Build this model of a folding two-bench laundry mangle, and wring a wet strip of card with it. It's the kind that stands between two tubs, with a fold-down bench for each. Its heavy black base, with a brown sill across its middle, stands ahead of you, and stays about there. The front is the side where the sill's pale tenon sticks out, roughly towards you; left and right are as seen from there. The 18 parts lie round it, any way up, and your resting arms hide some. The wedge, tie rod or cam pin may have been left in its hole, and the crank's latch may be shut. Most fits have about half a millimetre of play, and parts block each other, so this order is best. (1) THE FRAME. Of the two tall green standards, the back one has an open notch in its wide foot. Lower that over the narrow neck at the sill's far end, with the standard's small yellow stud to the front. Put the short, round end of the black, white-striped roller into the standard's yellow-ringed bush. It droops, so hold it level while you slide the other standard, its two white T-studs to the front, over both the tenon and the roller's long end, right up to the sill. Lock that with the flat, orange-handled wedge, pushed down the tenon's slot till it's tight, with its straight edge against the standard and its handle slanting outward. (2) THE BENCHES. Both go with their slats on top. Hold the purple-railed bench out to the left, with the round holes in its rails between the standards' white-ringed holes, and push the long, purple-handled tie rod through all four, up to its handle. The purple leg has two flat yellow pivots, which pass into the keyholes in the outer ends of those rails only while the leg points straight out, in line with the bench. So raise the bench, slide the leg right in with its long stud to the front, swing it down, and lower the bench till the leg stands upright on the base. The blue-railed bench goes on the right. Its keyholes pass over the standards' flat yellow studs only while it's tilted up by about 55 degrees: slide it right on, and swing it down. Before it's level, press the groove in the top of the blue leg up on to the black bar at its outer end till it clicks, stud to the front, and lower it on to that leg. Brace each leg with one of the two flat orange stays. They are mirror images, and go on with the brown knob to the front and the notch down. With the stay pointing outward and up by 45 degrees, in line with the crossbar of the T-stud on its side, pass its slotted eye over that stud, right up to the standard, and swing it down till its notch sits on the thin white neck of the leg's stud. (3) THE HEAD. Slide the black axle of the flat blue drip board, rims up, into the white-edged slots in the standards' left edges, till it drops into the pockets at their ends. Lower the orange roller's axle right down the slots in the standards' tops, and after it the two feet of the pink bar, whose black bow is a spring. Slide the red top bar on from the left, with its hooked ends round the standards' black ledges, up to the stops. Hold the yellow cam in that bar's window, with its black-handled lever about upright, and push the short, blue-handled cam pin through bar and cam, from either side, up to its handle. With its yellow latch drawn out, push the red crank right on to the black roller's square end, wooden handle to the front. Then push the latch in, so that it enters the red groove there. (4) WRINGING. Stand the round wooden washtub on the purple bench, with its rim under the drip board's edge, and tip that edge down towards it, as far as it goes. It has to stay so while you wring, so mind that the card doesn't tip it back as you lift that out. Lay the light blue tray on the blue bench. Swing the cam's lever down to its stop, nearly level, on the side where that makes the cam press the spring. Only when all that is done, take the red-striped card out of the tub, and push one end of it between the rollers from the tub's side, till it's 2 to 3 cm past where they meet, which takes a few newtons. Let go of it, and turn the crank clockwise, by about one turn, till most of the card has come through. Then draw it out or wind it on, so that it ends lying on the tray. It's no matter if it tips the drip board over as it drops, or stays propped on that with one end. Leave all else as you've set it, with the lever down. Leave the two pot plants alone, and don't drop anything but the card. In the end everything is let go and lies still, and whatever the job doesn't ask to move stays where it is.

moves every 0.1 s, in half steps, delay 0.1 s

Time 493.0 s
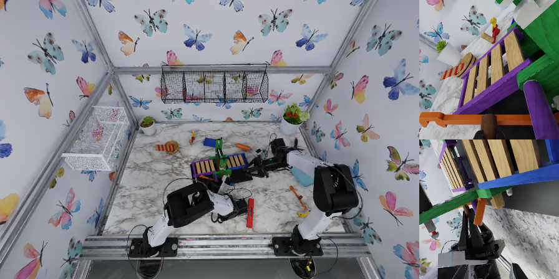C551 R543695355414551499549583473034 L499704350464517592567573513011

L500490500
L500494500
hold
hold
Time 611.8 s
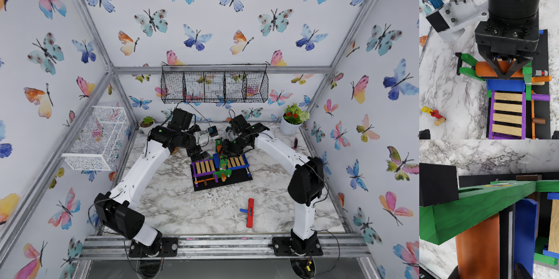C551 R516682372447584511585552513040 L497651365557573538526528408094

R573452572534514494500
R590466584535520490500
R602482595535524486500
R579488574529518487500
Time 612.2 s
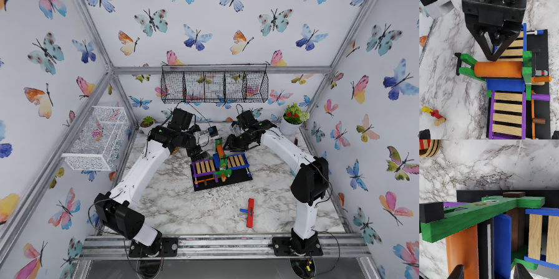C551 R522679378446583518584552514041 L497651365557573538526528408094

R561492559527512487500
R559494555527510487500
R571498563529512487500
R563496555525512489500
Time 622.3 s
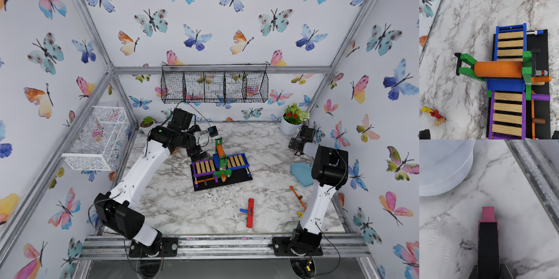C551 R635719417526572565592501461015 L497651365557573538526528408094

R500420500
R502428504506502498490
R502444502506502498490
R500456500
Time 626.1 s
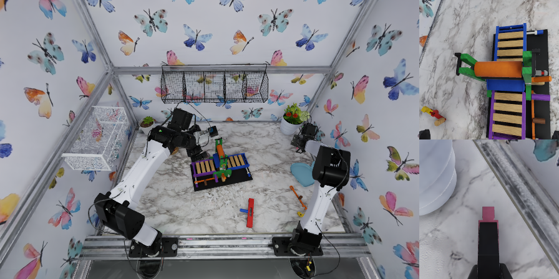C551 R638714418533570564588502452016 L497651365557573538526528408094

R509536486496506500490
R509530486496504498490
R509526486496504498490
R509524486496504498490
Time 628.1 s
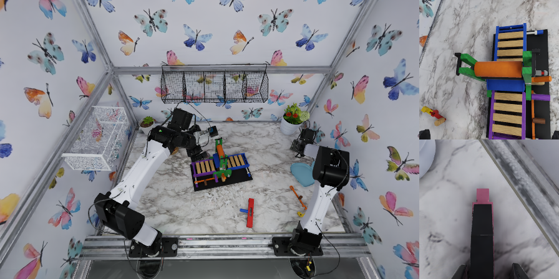C551 R638720412534573560586500450040 L497651365557573538526528408094

R496432506506498498500
R497470512
R499488514
R503490520
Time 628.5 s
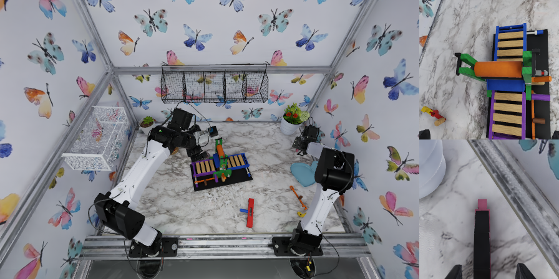C551 R638712411535571561586501450044 L497651365557573538526528408094

R503496520
R503502518
R499500514
R495494512
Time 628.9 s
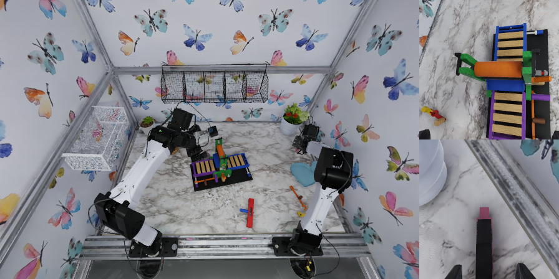C551 R639713414535571562586501450044 L497651365557573538526528408094

R496490508
R496488508
R496488508
R496488510
R496488508
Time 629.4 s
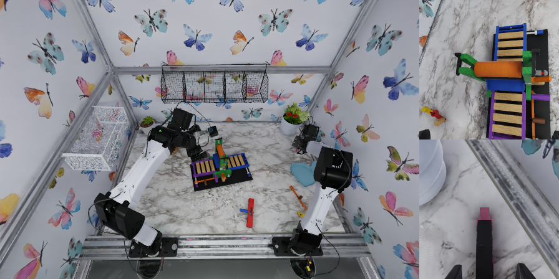C551 R639713414535571561586501450044 L497651365557573538526528408094

R496494506
R494500502
R496502500
hold
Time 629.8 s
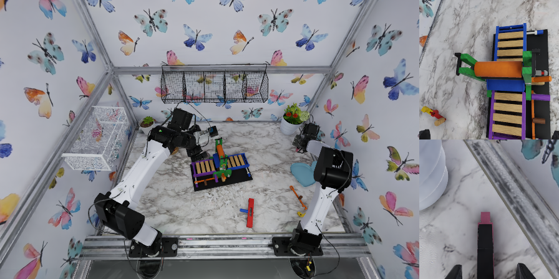C551 R639712415535571561587501450044 L497651365557573538526528408094

hold
hold
R505510514
R511524527
R514534533
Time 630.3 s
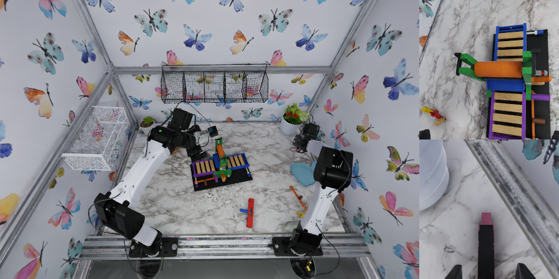C551 R639712416535571562587501450044 L497651365557573538526528408094

R513540529
R513530521
R513516519
R511502513
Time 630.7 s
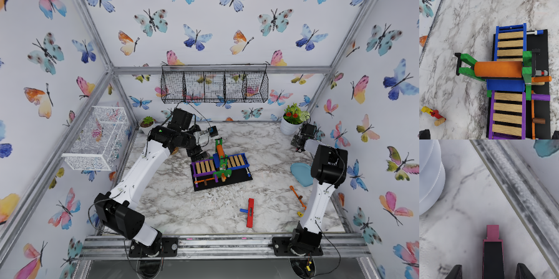C551 R640719420534572561587500451044 L497651365557573538526528408094

R510498508506502498500
R508498504504502498492
R508498502504502498492
R508500502504502500495
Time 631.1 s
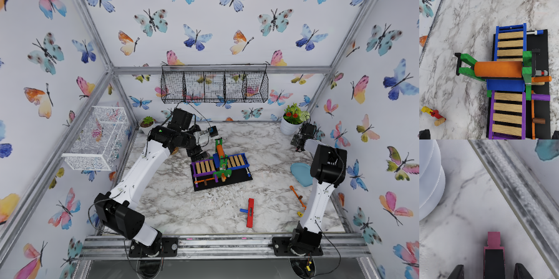C551 R641719421534571561587501451039 L497651365557573538526528408094

R508500502
R506502500
R504502500
R500506498500500500491
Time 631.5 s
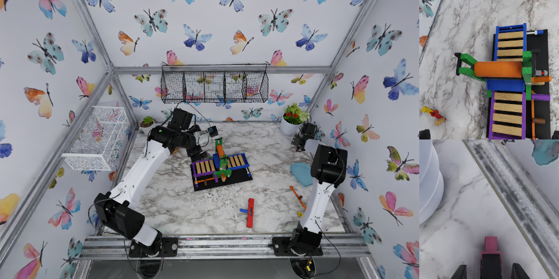C551 R642718422535570562587501451037 L497651365557573538526528408094

R498508498498500500491
R498508496498500500495
R498508496
R498504496
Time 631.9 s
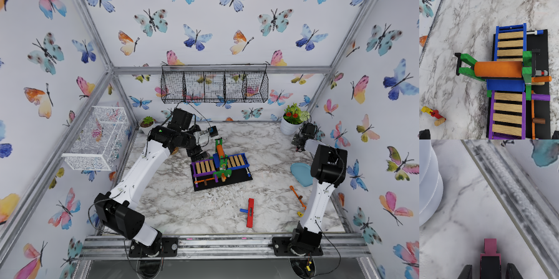C551 R642718422535570563587501451028 L497651365557573538526528408094

R498504496
R498504498498500500472
R498502498500500500472
R498500500500500500486
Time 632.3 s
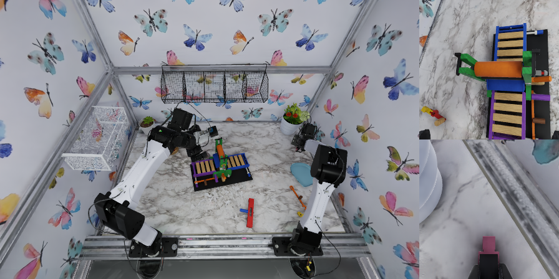C551 R642719421534570562587501451015 L497651365557573538526528408094

R498500500500500500486
R498500500500500500486
R498490498
R498482498
R500468498
R500454498
R500436498
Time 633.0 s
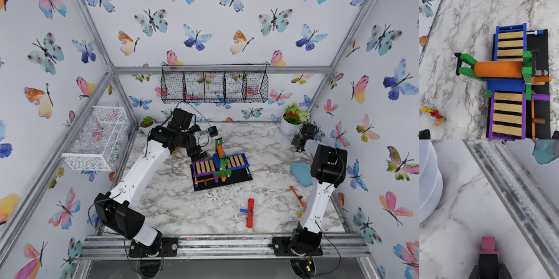C551 R642719421534570562587501451015 L497651365557573538526528408094

R498418498
R500418500
R502420506
R504426508508500496490
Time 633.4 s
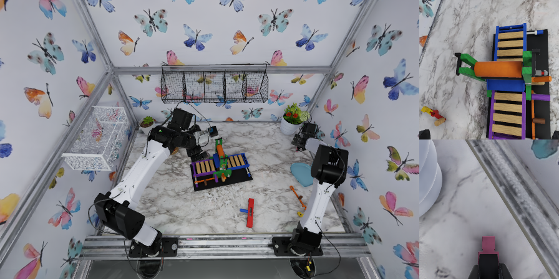C551 R641718420533573559587500451015 L497651365557573538526528408094

R504432510508500496490
R506434510510500496490
R505432512510500496490
R505436512512500497490
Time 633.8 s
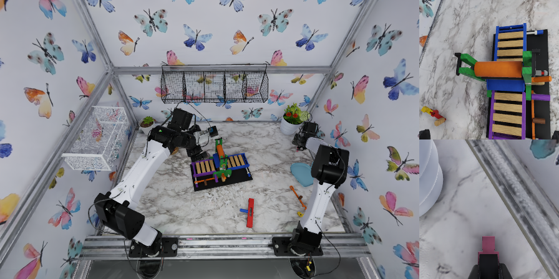C551 R641715420533574559587500451015 L497651365557573538526528408094

R504454510508500496490
R502482504
R500506500
R500518496
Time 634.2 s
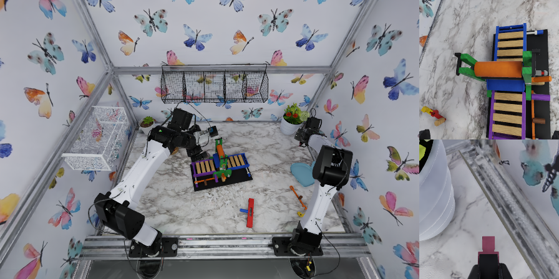C551 R642706422535569563587502451015 L497651365557573538526528408094

R500518496
R500516498
R500516498
R500516498
R500514498
R500516498
R500514498
R500514498
R502514498
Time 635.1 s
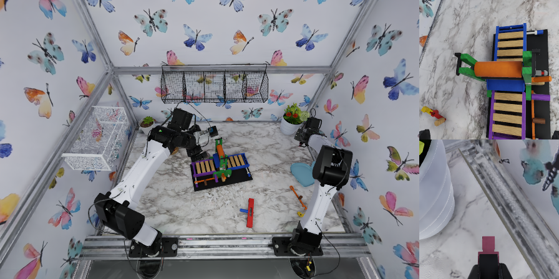C551 R642707422534570563587501451015 L497651365557573538526528408094

R502510498
R500504498
hold
hold
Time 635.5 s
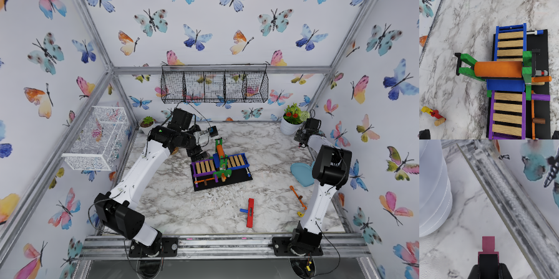C551 R642708421534570562587501451015 L497651365557573538526528408094

hold
R491488476 L503498512516498507500
R480478453 L507496522531496511500
R455464446500498500490 L511500519539496516500
R440426463506496498490 L512494511543496516500
R427406483512494499490 L510484508543496514500
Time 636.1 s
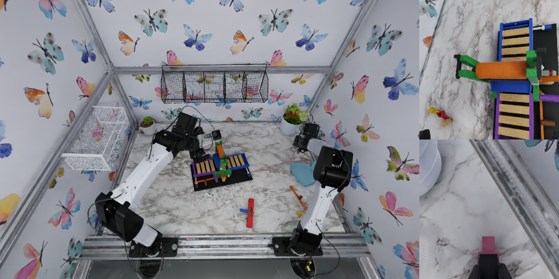C551 R639713413533575557587498451015 L499654365553573544523537410094

R416414492510492500490 L508480508543496512500
R414436494506492502490 L508482508544494510500
R416450494502492502490 L508484504544494510500
R442464491 L504480508534494508500
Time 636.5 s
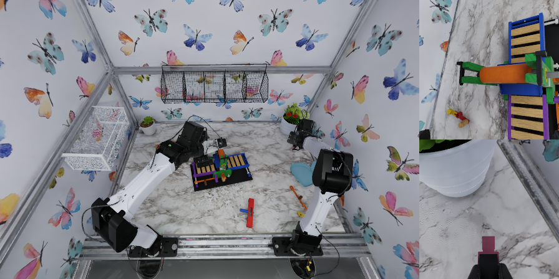C551 R625702413530572562590499457015 L502656363548568555519553417094

R442456493502496502490 L502474506536492506500
R436448495504494502490 L500474504538492504500
R424438498506492502490 L500482494540492506500
R438436503508494502490 L500476498532494504500
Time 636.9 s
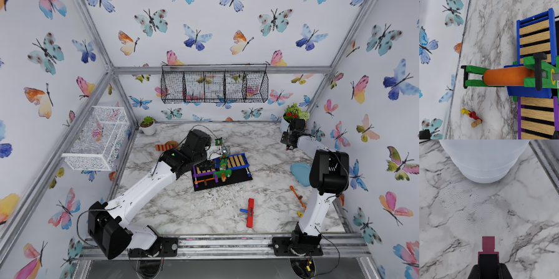C551 R615702412527575561592498461015 L504657362545563563516564425094

R438430503510494502490 L498472500536490502500
R438426501510494502490 L496472496538488500500
R426422499510494500490 L495478486540488500500
R442426501510496502490 L496472494532490500500
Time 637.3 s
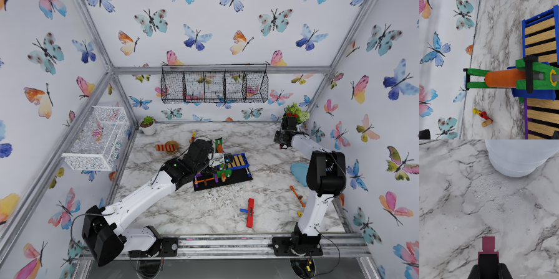C551 R604699412523575561594498467015 L505658358543555571514574434094

R438426499512494503490 L492472494532488498500
R438428493510494502490 L491476488534488496500
R428424489510494502490 L487488473534488498500
R444428491510496502490 L489480481528490497500
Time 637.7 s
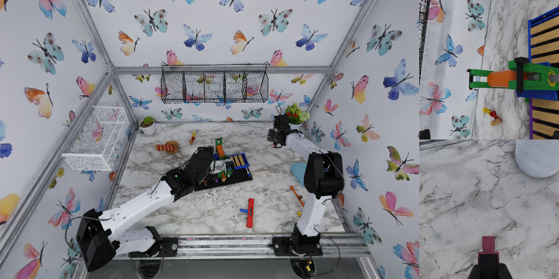C551 R593695412520575563596498472015 L506659354542547578513582444094

R438426489510494502490 L485478483530488493500
R439428485510494502490 L481482479530486493500
R427424481510492502490 L476494465532486494500
R445430485510494504490 L483486477526488493500
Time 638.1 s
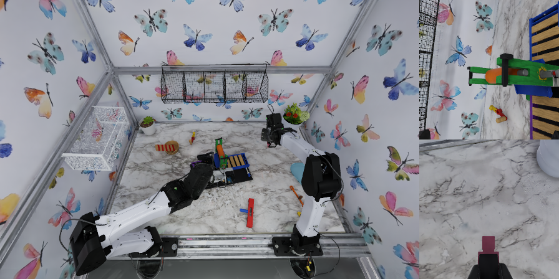C551 R583691410516575564597498478015 L505661348541539583512587453094

R443428481510494504490 L479482485524486491500
R443426477510496504490 L477480487523486489500
R431424471508494504490 L471490479522486491500
R445428477510494504490 L477488483518490491500
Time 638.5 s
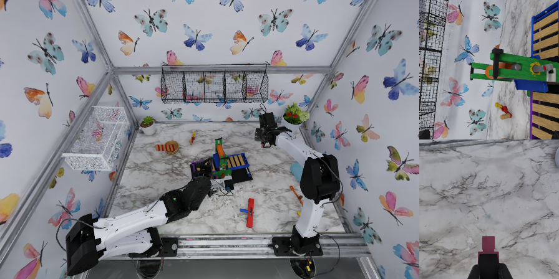C551 R572687408513575565599498483016 L504663343539531587514591462094

R445428473510494504490 L482480497512490493500
R447430469508494504490 L486476505510490492500
R438426463508494504490 L490478506508492492500
R451430472510496504490 L490480506506492492500
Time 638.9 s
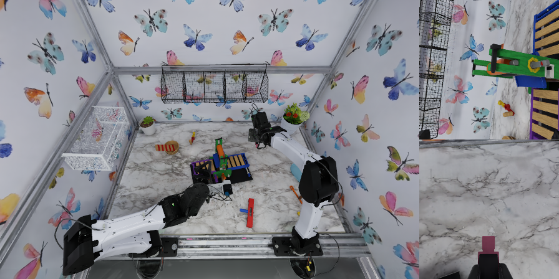C551 R562683404509575565599498489016 L503663341538527588515593466094

R450430466510494504490 L490484506504494494500
R452430462508494504490 L492488504504494496500
R442426455508492504490 L494492502
R456430464510496504490 L498496500
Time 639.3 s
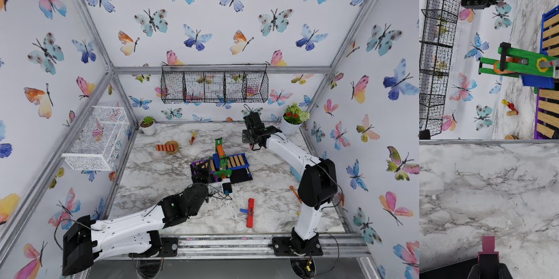C551 R553679399505575566600498495016 L502661342537524590518593468094

R456430458510494506490
R458432454508494506490
R449428446508492506490
R462432458508496506490
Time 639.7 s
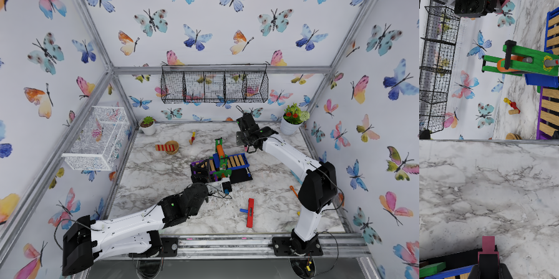C551 R544675394501575566600498501016 L501661342536523591519593469094

R460432454508494506490
R462432450508494504490
R455430440508492504490
R466434452508494506490
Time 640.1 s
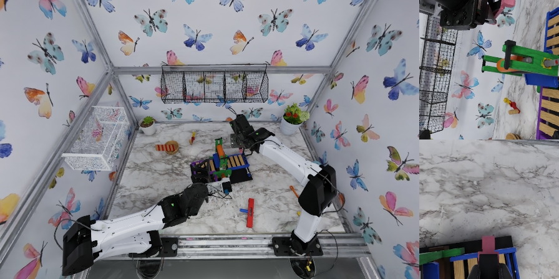C551 R535671387496575567600498508016 L501661342536523591519593469094

R462434454510494508490
R460434456510494508490
R448432452510490508490
R456436460508492508490
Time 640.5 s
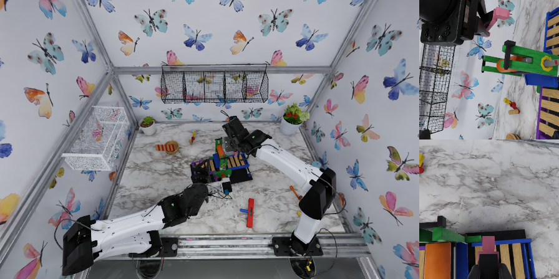C551 R527666380492574567599498514016 L501661342536523591519593469094

R461454486508496508490
R467472510506500506490
R467488524506502504490
R467502524502500502490
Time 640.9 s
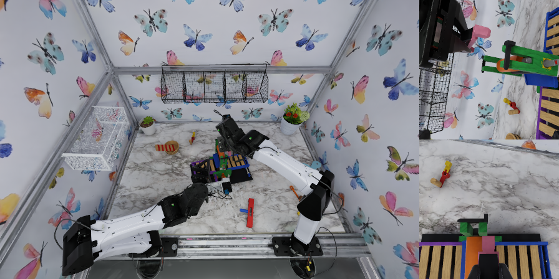C551 R518660378485571569598501519016 L502661342536523591519593469094

R477502515
R486498509
R492496504504502504490
R492500502504502504490
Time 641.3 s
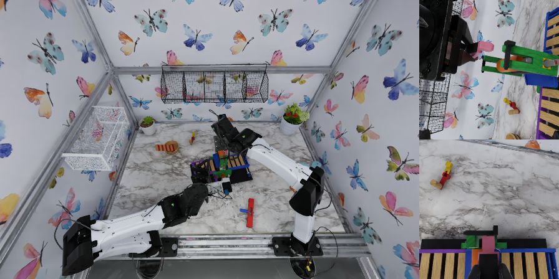C551 R516663381486572569598500519016 L502661342536523591519593469094

R492506502
R494514502
R494516502
R494510502
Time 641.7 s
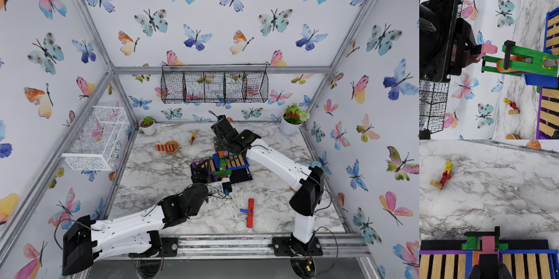C551 R515665381486571569598500519016 L502661342536523591519593469094

R494502502
R496498502
R496496502
R498496500
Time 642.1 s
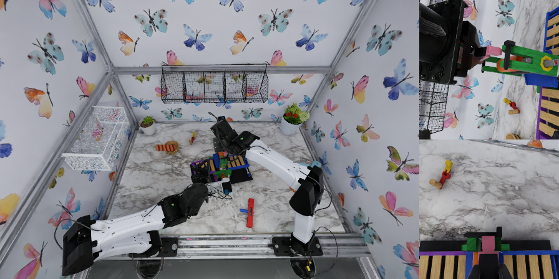C551 R515667382486571569598501519016 L501661342536523591518593469094

R498494500
R498496500
R498496498
R498496498
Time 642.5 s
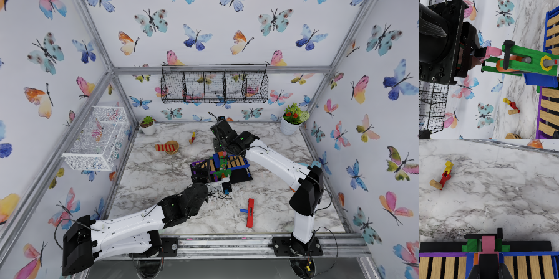C551 R515667382486571569598501519016 L501661342536523591518593469094

R500494498
R500492498
R502494500
R502494498
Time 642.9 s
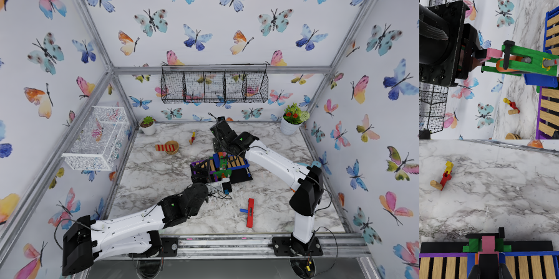C551 R514667382486571569598501519016 L502661342536523590518593469094

R502494498
R502494498
R502494500
R502494498
R502494500
R502494500
R500492500
R500494500
R500494500
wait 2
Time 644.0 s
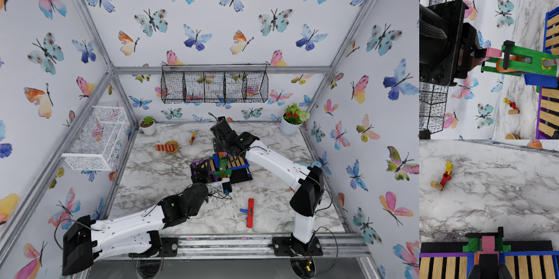C551 R514667382486570570598502518016 L502661342536523590518593469094

hold
R498498498500498500490
R496500496
R496500496
R496500498
R496502498
R496502498
R496502498
R496502498
hold
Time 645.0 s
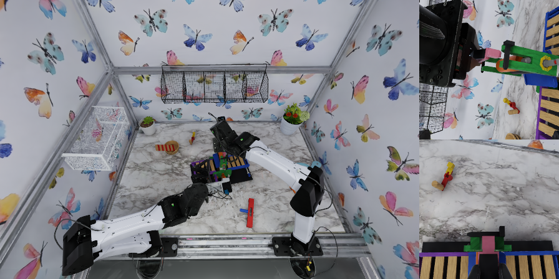C551 R514666381485570570598502519016 L502661342536523590518593469094

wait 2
R500508500
R500512500
R500518500
R500524500
R500518500
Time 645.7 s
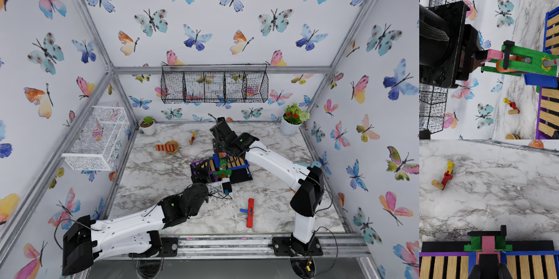C551 R514667381485570570598502519016 L502661342536523590518593469094

R500514500
R500514502
R500514500
R500512500
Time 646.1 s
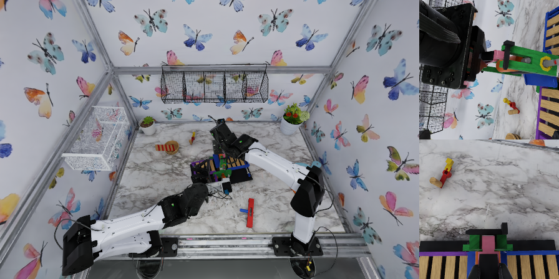C551 R514670381485570570598501519016 L502661342536523590518593469094

R500510500
R500506500
R500506500
R500506500
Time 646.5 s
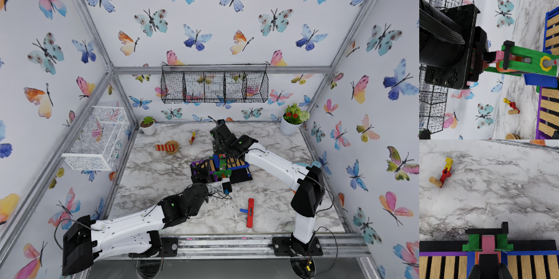C551 R514670381485570570598501519016 L502661342536523590518593469094

hold
hold
hold
hold
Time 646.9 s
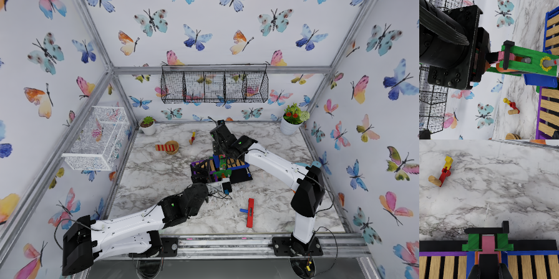C551 R514671381486570570598501519016 L502661342536523590518593469094

R502504498498498498490
R502510496496498498490
R502516494494498496490
R504516494494500496490
R504520494494500496490
R506526494492500494490
R506532494492500494490
R508534496490500494490
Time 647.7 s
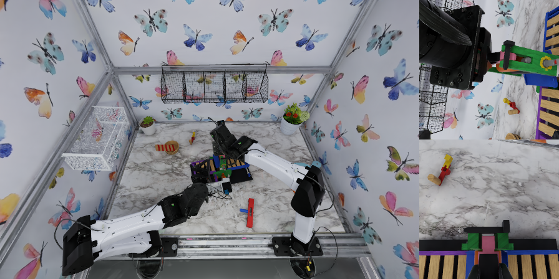C551 R514672381486571569598501519016 L502661342536523590518593469094

R508538496490498494490
R506540494490498494490
R504538492490498494490
R502538492490498494490
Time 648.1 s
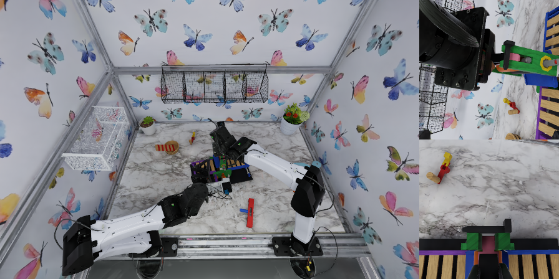C551 R514674381486571569598501519016 L502661342536523590518593469094

R504540492488498493490
R504540492488498493490
R504538492488498493490
R502536492490498494490
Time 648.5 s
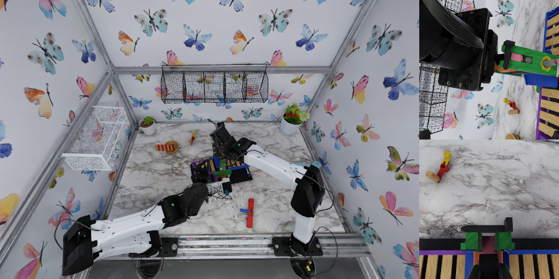C551 R514675381486571569598501519016 L502661342536523590518593469094

R502530494492498496490
R500522496492498496490
R500514498494500498490
R498508500496500498490
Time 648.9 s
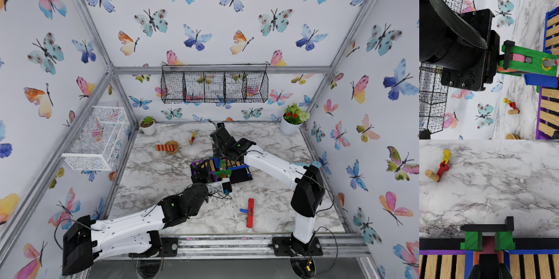C551 R514675381485571569598501520016 L502661342536523590518593469094

R500508500
R500508500
R500508500
R498508500
R500508500
R500508500
R498508500
R498508500
R500508500
R500506500
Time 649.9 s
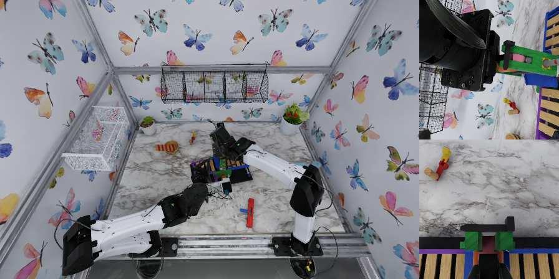C551 R514676381486572568598501520016 L502661342536523590518593469094

R500506500
R500506500
R500506500
R500506500
R500506500
R500506500
R500506500
R500506500
R500506500
R500506500
R500506500
R500506500
R500506498
R500504498
R500506498
R500502500500500500514
R500498500500500500514
R500498500500500500512
R502486502
